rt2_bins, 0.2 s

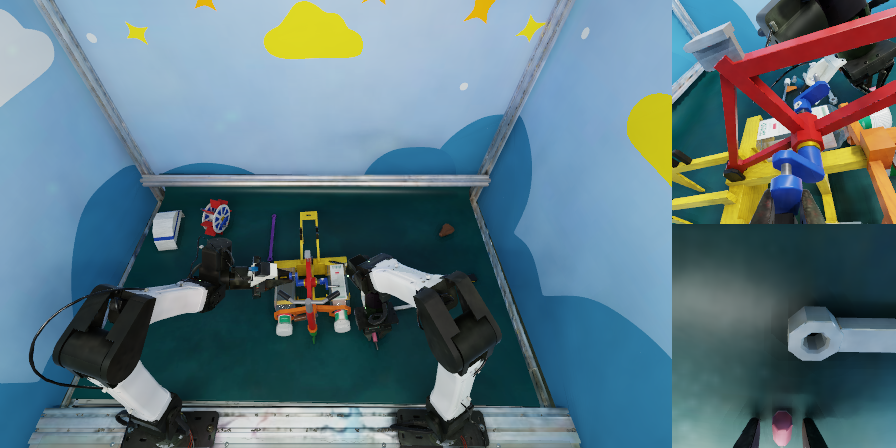R 208 -171 15, -26 -5 -96, 17 -99 0, 26. L 322 59 126, 16 -95 -26, -94 -7 -33, 15. Camera -99 -61 871, 63 -1 -78, -1 -100 0

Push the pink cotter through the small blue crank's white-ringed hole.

0 128 128 128 128 128 128 181 128 128 128 128 128 128 255
